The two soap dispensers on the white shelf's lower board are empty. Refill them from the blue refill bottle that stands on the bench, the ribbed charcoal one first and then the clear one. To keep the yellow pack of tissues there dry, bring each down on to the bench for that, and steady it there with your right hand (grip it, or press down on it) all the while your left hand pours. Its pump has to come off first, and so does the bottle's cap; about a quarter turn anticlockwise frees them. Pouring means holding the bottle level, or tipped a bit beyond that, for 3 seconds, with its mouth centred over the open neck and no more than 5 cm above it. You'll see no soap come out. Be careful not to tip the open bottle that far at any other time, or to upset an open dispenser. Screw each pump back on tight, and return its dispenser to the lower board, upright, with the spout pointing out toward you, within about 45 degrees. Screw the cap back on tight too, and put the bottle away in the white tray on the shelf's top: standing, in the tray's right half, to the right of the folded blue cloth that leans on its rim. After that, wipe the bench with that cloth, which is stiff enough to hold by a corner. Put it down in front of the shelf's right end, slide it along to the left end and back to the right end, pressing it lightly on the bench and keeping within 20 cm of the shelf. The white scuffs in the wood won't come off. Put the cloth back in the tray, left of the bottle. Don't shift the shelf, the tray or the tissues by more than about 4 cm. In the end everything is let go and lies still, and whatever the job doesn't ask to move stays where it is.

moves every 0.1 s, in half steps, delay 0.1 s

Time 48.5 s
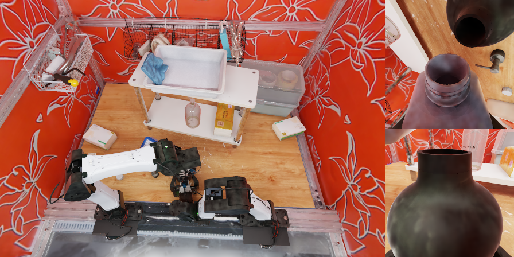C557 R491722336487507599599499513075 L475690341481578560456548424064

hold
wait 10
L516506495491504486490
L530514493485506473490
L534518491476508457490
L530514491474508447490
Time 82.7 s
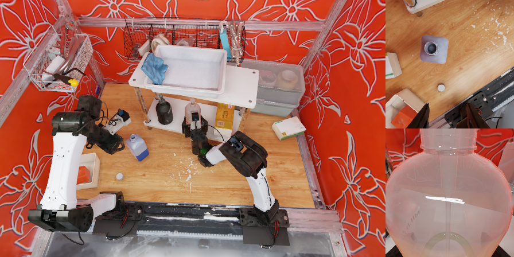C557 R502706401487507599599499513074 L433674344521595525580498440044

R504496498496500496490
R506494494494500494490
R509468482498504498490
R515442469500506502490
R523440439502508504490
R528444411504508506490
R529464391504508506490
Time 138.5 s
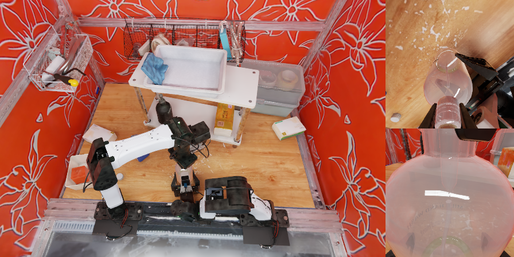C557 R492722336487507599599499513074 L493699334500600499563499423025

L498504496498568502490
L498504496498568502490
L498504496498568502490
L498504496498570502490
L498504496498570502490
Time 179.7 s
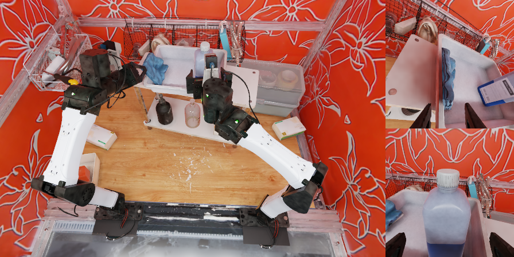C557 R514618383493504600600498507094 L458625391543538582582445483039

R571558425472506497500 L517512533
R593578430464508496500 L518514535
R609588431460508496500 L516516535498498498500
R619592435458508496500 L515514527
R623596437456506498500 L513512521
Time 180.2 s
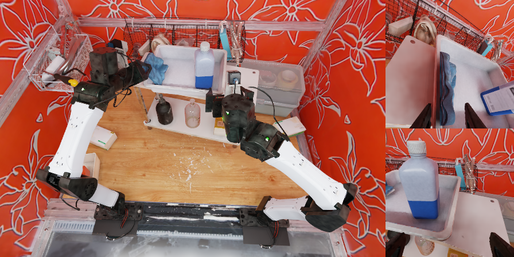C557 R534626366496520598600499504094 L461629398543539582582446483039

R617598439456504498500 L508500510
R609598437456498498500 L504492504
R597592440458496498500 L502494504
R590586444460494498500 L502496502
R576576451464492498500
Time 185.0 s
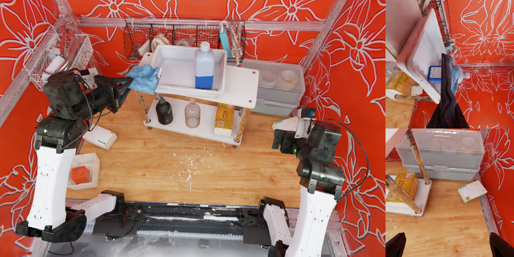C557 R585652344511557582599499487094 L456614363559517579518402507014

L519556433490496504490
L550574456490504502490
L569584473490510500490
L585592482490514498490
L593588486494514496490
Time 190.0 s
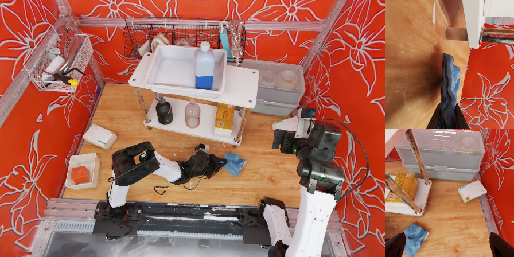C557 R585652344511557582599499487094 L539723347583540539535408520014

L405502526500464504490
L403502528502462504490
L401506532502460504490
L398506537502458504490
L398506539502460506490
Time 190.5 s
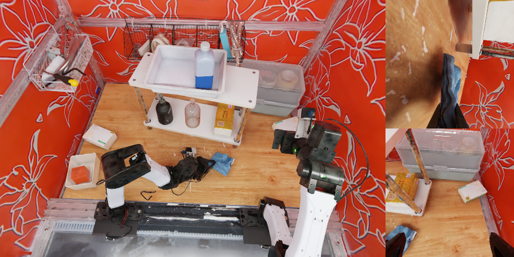C557 R585652344511557582599499487094 L525723347577540549532409525013

L392506541500458508490
L390508539500458508490
L394508537500458508490
L391510535502458508490
L387512535500458510490
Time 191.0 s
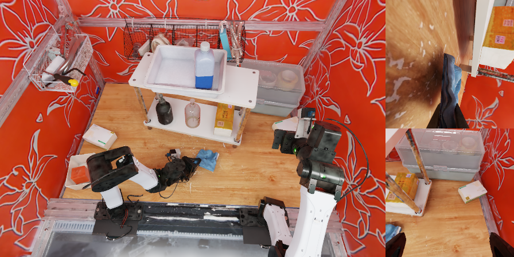C557 R585652344511557582599499487094 L508724350567541562527409531013

L391510535500460510490
L387514533499460512490
L387518529499460516490
L389522527497464518490
L387524527495464520490
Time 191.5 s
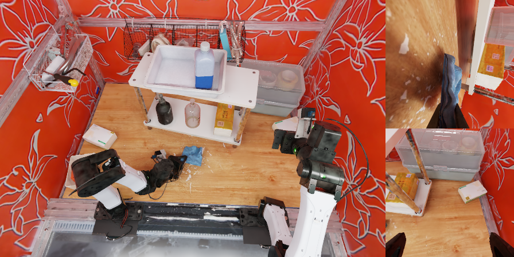C557 R585652344511557582599499487094 L491724354554542574521409536013

L381526527493464520490
L389528523493466522490
L387526523491466522490
L385526523491466524490
L389526521489468523490
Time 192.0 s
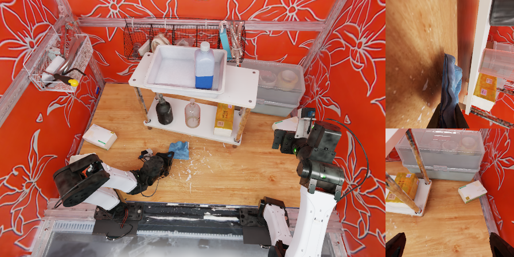C557 R585652344511557582599499487094 L476723359541543580516410540013

L391526519489468523490
L393524517489470521490
L400522512489472519490
L400518512489474517490
L403514514489476515490
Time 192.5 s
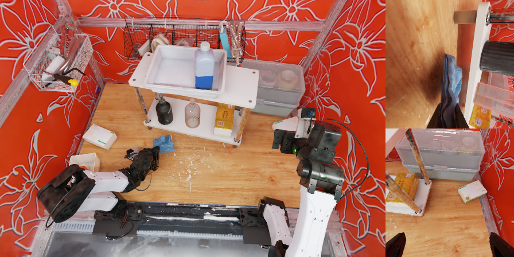C557 R585652344511557582599499487094 L459722365522546586511411545013

L415510516493478512490
L417506516493480512490
L417504516494482510490
L415500516494480510490
L412502512496476510490
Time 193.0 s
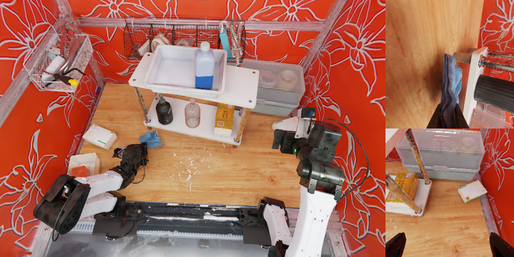C557 R585652344511557582599499487094 L442722371508548587504412548013

L412502510496474508490
L424500507496476508490
L468498497498486508490
L514500489500498506490
L543498484502506506490
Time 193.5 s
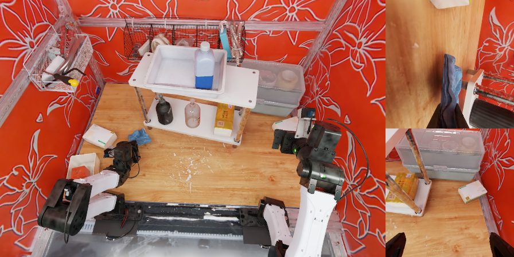C557 R585652344511557582599499487094 L431721373495548587500412548013

L569496481504516500490
L583494480506522496490
L589494480506526492490
L593492480508528490490
L593488480507530488490
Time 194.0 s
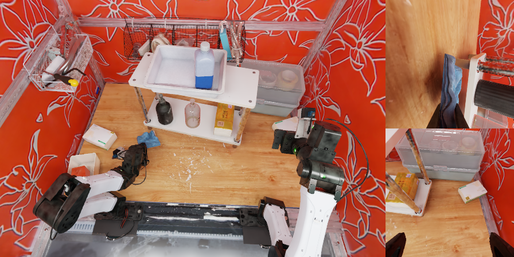C557 R585652344511557582599499487094 L444722369503546589507412546013

L597488478507532488490
L599488476507534486490
L599488478507534486490
L603488475507534486490
L607486473507536486490
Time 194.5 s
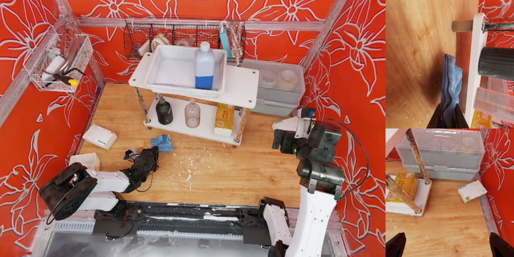C557 R585652344511557582599499487094 L460722365519544588513410542013

L609486471505538486490
L607488469503540488490
L611492465500542490490
L608494463500542490490
L612498461498544494490
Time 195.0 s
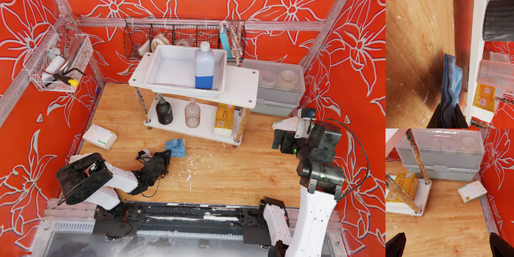C557 R585652344511557582599499487094 L476723360535541584517409537013

L612502459496546496490
L606506457494548500490
L608506455492550502490
L612506453492552502490
L610506451492552502490
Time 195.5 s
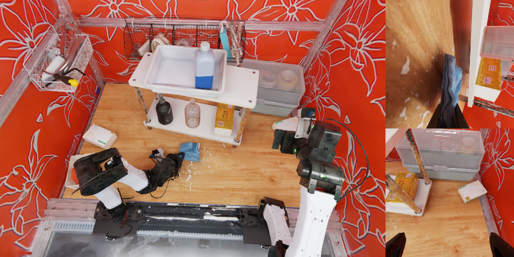C557 R585652344511557582599499487094 L492724357549540577522408534013

L610508451492552504490
L608510451492552504490
L602510451492550504490
L602512449492550506490
L604512449494552506490
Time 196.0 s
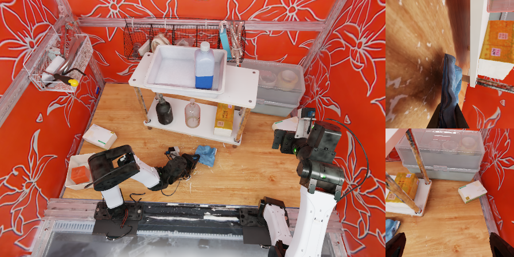C557 R585652344511557582599499487094 L510723354563541566528409530013

L598512452494548508490
L592512452494546508490
L582514454494542508490
L574514457494540506490
L562516459494536506490
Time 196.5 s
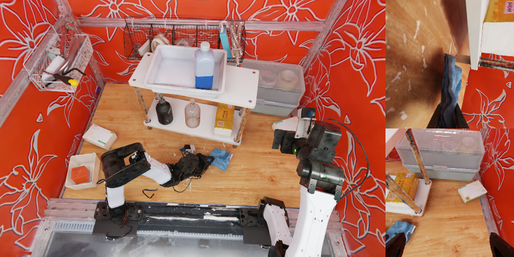C557 R585652344511557582599499487094 L527723351574542552534409524013

L544516462494530508490
L537514466496526506490
L533512469496522506490
L533510471498520504490
L531510473498518504490
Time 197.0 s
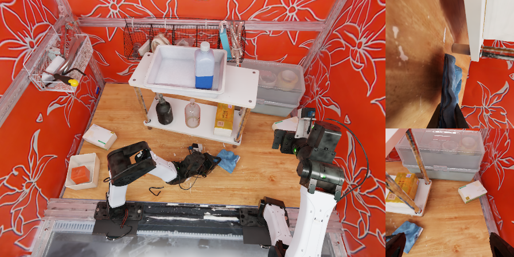C557 R585652344511557582599499487094 L534723350579542546536409522013

L529508475498516504490
L529506477498516504490
L529504479498516504490
L523504479498514504490
L517504477500512502490
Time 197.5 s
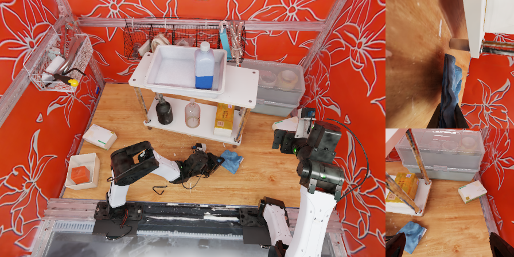C557 R585652344511557582599499487094 L537724350580542543536409521013

L513506477500512502490
L513506479500512502490
L513504479500512502490
L500500500500500500490
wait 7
L489498488496500508490
L477496479493496516490
L472460463493498516490
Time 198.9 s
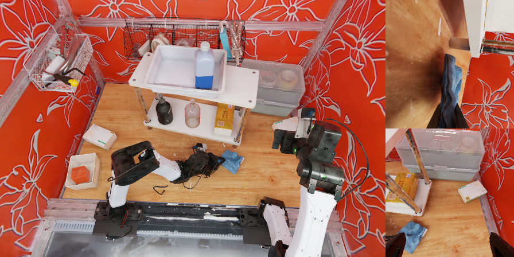C557 R585652344511557582599499487094 L538723350580543543537410521013

L470428449495500514490
L464400446496504510490
L462374450500506502490
L446352460502506494490
L441328471503508484490
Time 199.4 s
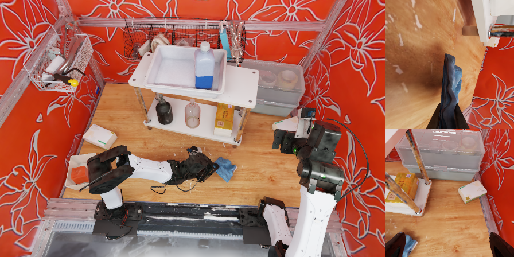C557 R585652344511557582599499487094 L526717338570562536556422527013

L431304483507506476490
L424294491509504470490
L418290506515498467490
L417284516518494465490
L423272525524490461490
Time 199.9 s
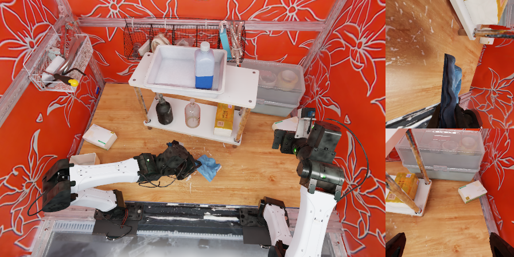C557 R585652344511557582599499487094 L507697334568564535558423528013

L423264531528486457490
L423264531530484457490
L419268530532484457490
L417268528534484456490
L415270524536484456490
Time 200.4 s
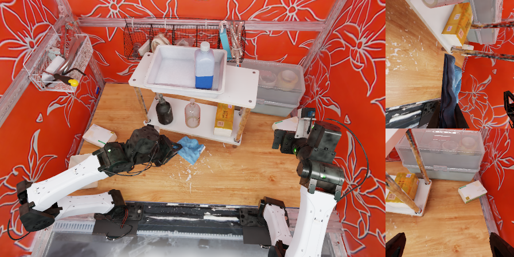C557 R585652344511557582599499487094 L489669340567557547550418528013

L415268518538486456490
L415266514538490456490
L413266514542488456490
L412268512544488458490
L422286505548490462490
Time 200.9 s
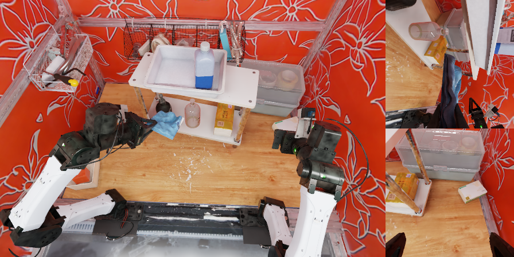C557 R585652344511557582599499487094 L467637348563544564534410528013

L434308507547490468490
L456338498547494474490
L468352491549496478490
L485370483547502480490
L493378476547504482490
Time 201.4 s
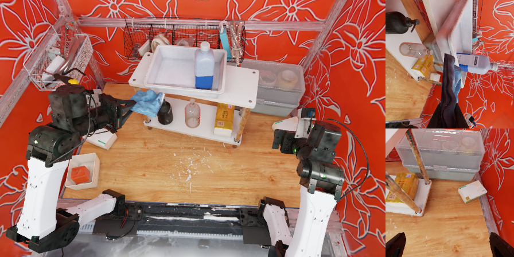C557 R585652344511557582599499487094 L457626353557539572526408529013

L497380474549504482490
L497382476549504484490
L497382476549504482490
L497382476549504482490
L497390482545502484490
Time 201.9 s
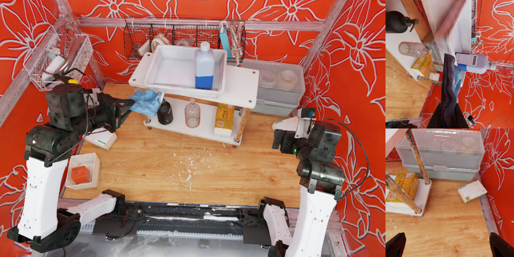C557 R585652344511557582599499487094 L457624353558538572525407528013

L498404490541500486490
L500422502534500489490
L502446510526500493490
L507464518518500495490
L505476518512500495490
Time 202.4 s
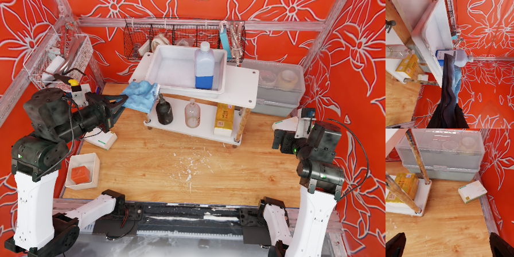C557 R585652344511557582599499487094 L455613348561523576520403513013

L505484516508498498490
L502492510
L500498506
L498502502
L498506502
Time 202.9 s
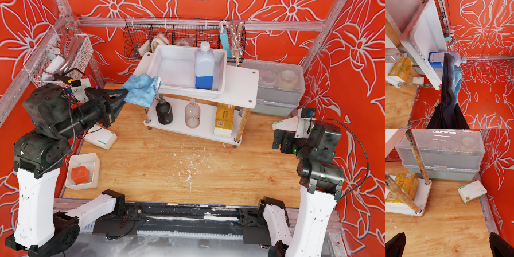C557 R585652344511557582599499487094 L456610350561518577518402508013

L498506500
L498504500
hold
hold
hold
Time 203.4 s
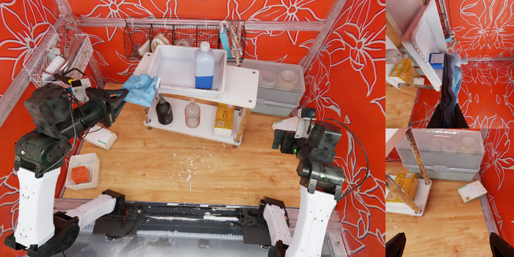C557 R585652344511557582599499487094 L456610351560518578519402509013

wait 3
L507484518508502496490
L514466537518504491490
L521466577520504489490
L527476609518504489490
L532484627514504489490
L532486629514504489490
L529490619516504495490
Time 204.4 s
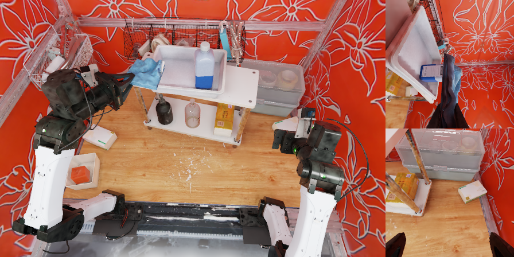C557 R585652344511557582599499487094 L459609368560512579515401504013

L527498613514504501490
L520502591517504517490
L516510583519504531490
L509514566522504549490
L500522552523504563490
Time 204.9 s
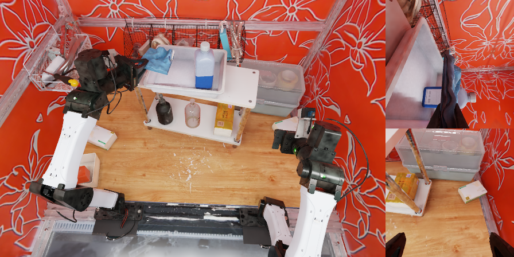C557 R585652344511557582599499487094 L465616391560517578523403503013

L496524538523502571490
L493530530523502575490
L495536524521500573490
L499538520519502571490
L499540516515500567490
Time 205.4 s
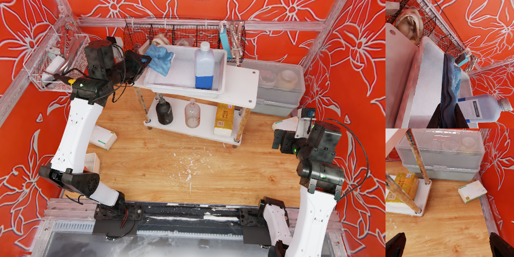C557 R585652344511557582599499487094 L465620399552528580558419490013

L495538516515500563490
L498534510510500548490
L502528506505502534490
L504520504503502522490
L502518504501502514490
